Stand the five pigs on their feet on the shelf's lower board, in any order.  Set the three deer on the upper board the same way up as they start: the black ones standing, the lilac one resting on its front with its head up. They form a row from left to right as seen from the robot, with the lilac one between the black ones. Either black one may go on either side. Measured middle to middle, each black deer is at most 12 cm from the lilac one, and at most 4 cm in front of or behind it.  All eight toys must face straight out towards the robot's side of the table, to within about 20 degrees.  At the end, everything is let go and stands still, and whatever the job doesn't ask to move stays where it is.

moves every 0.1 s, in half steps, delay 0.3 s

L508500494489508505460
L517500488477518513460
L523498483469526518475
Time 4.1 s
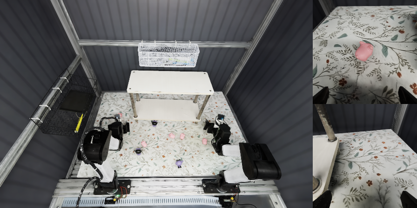C550 R605695375516533593598500483094 L436713380480545587598509518095

L526490484467532519495
L529496481463538521500
L529508472459540521500
L532512468459544521500
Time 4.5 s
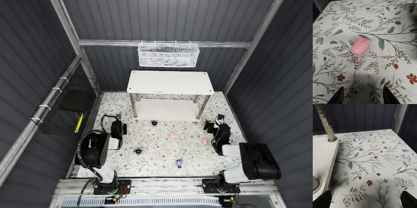C550 R605695375516533593598500483094 L438713379485553584598516508051

L533510465458544519500
L534506465460546518500
L534502463464548516500
L533502461465550514500
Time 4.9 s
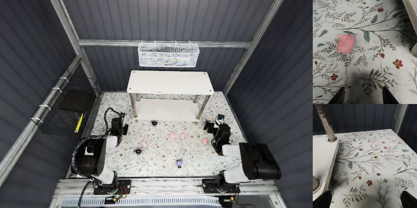C550 R605695375516533593598500483094 L443713376495566575596524485051

L534502458466552513500
L536498459467552510500
L537498457469554510500
L538498454472554506500
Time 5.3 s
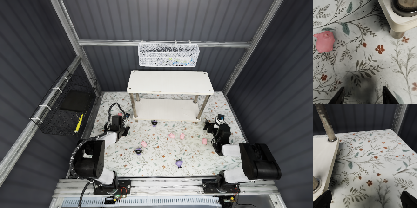C550 R605695375516533593598500483094 L447714372505578563588526460051

L539500451471556504500
L539500451472556502500
L542500452471558500500
L543504450472558497500
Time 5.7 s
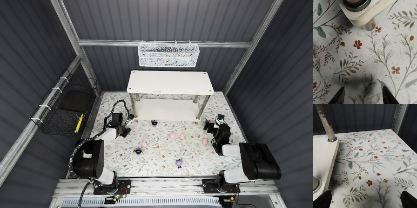C550 R605695375516533593598500483094 L452713369516585550574523438051

L543508445472558495500
L544506443473558493500
L547502444474560492500
L549500443475560489500
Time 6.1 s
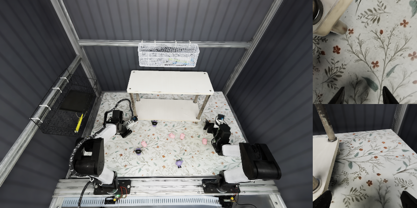C550 R605695375516533593598500483094 L457713365526589537556517419051

L550498440476560487500
L552496439477560484500
L552494439478560481500
L553492439479560477500
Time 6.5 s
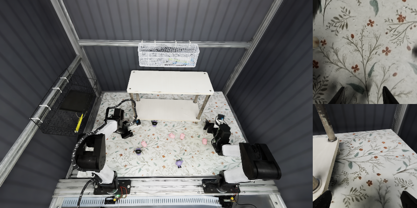C550 R605695375516533593598500483094 L462713362536591522533510406051

L553492437480558474500
L552490435481558471500
L554486434482556471500
L553482437483554468500
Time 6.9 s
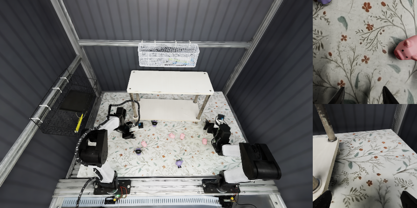C550 R605695375516533593598500483094 L468713358544589508510504401051

L551480438483550468500
L541482444483540472500
L535482447484534474500
L532482448483528477500
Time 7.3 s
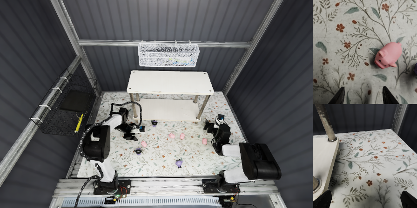C550 R605695375516533593598500483094 L475713353554583491481502402051

L531482451483526477500
L530480454482524480500
L526480455483520481500
L524480456483518481500
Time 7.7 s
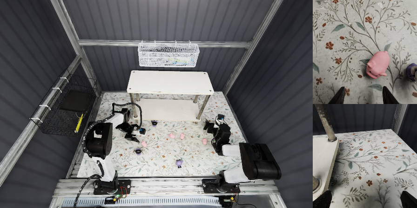C550 R605695375516533593598500483094 L479713350559579483467504406051

L524480456480516480500
L521482460480512485500
L518482461481508487500
L514482463481506491500
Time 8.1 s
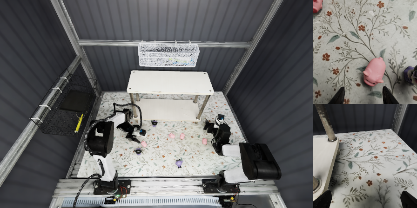C550 R605695375516533593598500483094 L482713349561576478458507409051

L511482466481502491500
L511484466479502492500
L509484467480502494500
L508486470482502495500
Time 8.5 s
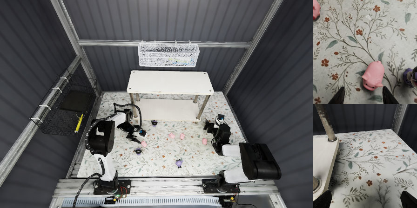C550 R605695375516533593598500483094 L483712348562574476456508411051

L506488473485500496500
L502492479488500499500
L499496487491500500500
L499500492
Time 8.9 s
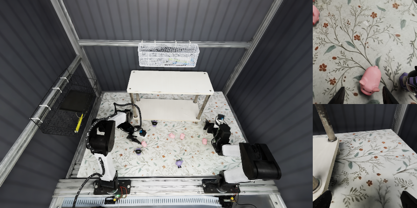C550 R605695375516533593598500483094 L484711346564571471455505411051

hold
hold
hold
hold
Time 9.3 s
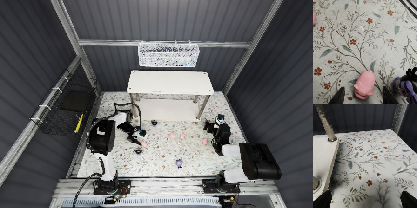C550 R605695375516533593598500483094 L484710344565570469455501411051

L504514498
L506528495501498502500
L512544492
L514556492
L514552496
L512544501503494501500
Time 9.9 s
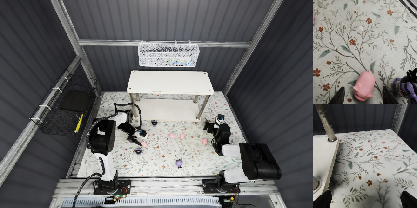C550 R605695375516533593598500483094 L485712343564570468454501411051

L510530507504494500500
L508522507504494498500
L505514506502494499494
L503512503500496500494
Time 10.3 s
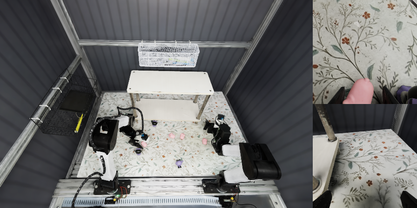C550 R605695375516533593598500483094 L487719341564570467454500411051

L502510499500496500489
L502510499500496500489
L502508499500496500489
L500506500500498500489
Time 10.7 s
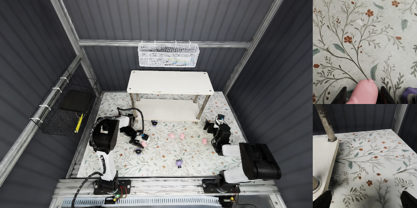C550 R605695375516533593598500483094 L487720342564570469455501411042

L500504500501498502489
L498504501501500502489
L497504499501500502494
L496504500502502504494
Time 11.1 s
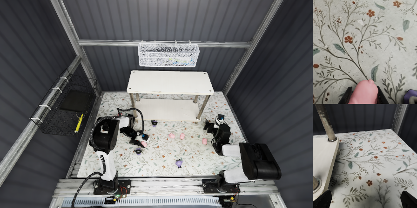C550 R605695375516533593598500483094 L488720342565569469457501410032

L498494501502502504494
L498482501502502504504
L508464507502494504500
L518446516502488504500
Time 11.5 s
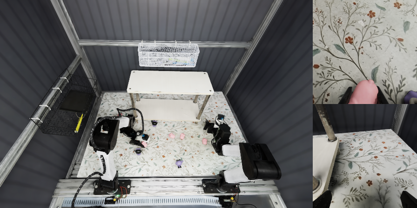C550 R605695375516533593598500483094 L488720342566569469457501410032

L537434534503476501500
L552428551504466500500
L552438556505464498500
L557440564505458496500
L563440572506454495500
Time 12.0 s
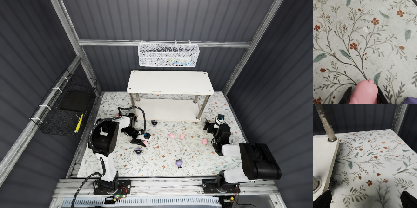C550 R605695375516533593598500483094 L492715343566571474464499407032

L557444568506460495500
L560440574508456494500
L561438582511450495500
L551440578513458494500
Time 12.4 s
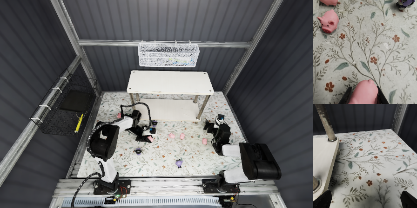C550 R605695375516533593598500483094 L500711348569571484481497402032

L555436583515454495500
L557434593515448495500
L546436582517458494500
L549428590519454494500
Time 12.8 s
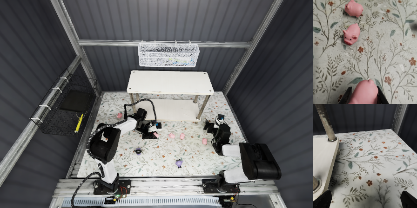C550 R605695375516533593598500483094 L507709354570572496500493400032

L550428596519448494500
L556424604521442493500
L560426604521438493500
L551434604519436494500
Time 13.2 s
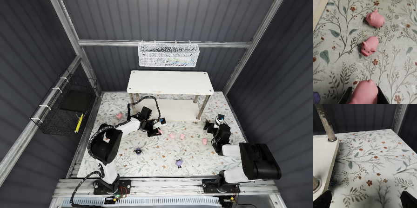C550 R605695375516533593598500483094 L513706361567574510521494402032

L545444605515432493500
L536450600515432493500
L533448597516432493500
L528448591518432492500
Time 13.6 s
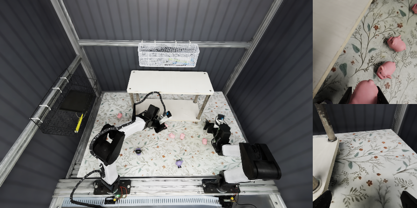C550 R605695375516533593598500483094 L522701370561574528545497411032

L526446587518432492500
L519448581518432492500
L514450579518430492500
L506454572516430493500
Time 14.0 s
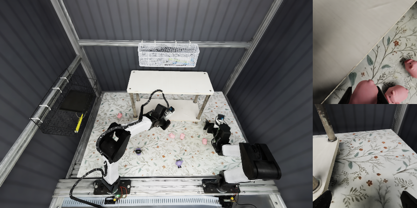C550 R605695375516533593598500483094 L526701376549575544568498427032

L501460565517430494500
L493464558515430495500
L487464554515430495500
L481464550514430496500
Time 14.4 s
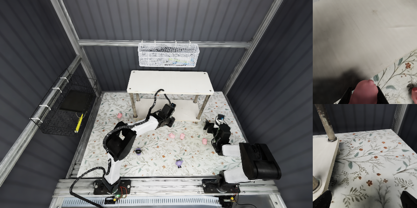C550 R605695375516533593598500483094 L530701382534574558586499449032

L476466548514430498500
L471468544514432498500
L466472537513432501500
L464474532513436501500
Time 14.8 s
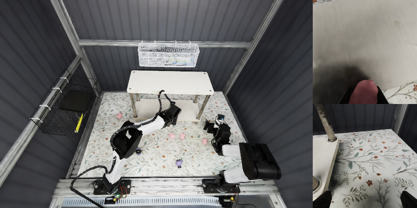C550 R605695375516533593598500483094 L530701386516574565597500477032

L463474530513438501500
L462482528512444501500
L465486529512452503500
L466490526512460503500
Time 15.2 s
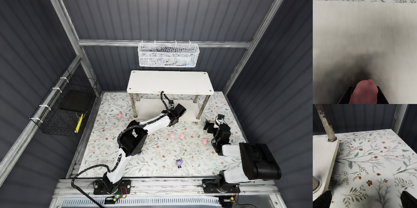C550 R605695375516533593598500483094 L528702389497574567600500504032

L469488523513468505500
L475486522513476505500
L478492523511482506500
L482496523510488507500
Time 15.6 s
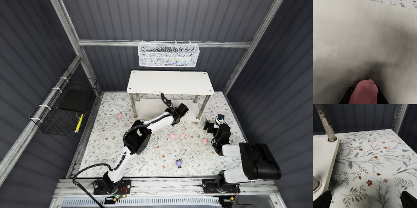C550 R605695375516533593598500483094 L526704390485573566597500522032

L484500523507490506500
L485500520507492506500
L486498517507494506500
L487498515505494506500
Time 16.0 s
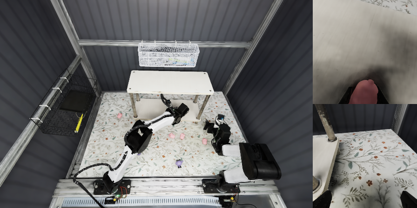C550 R605695375516533593598500483094 L525704392482572567596499527032

L484500514505494506500
L484500514505494506500
L485500516505494506500
L488500512502496505500
L491500509
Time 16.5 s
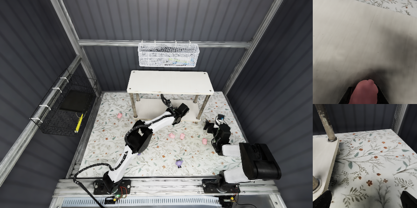C550 R605695375516533593598500483094 L525704392482571568596499528032

L494500505
L493498503
L493498503
L493500503
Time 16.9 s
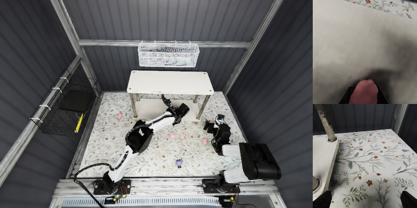C550 R605695375516533593598500483094 L525704393480570569596500529032

L495500502
hold
hold
hold
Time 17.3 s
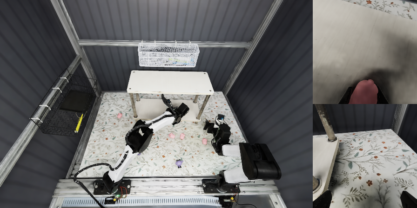C550 R605695375516533593598500483094 L524704394479570569596500529032

hold
L501500497500502500540
L501500497500500500540
L501500497500500500524
hold
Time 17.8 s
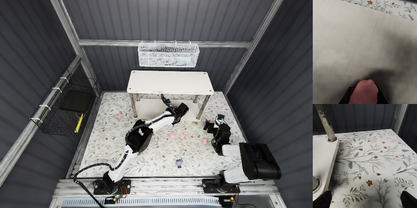C550 R605695375516533593598500483094 L524704394479570569596500530048

hold
hold
L506494489
L509488481
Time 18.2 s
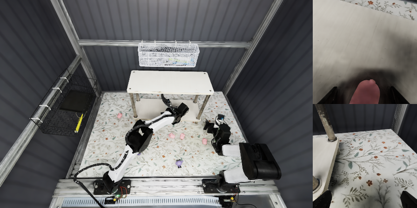C550 R605695375516533593598500483094 L523704394478570568595501530071

L514478463
L514466448
L521452425
L523438410
L519434421
L486424436499494487500
L451416450497488479500
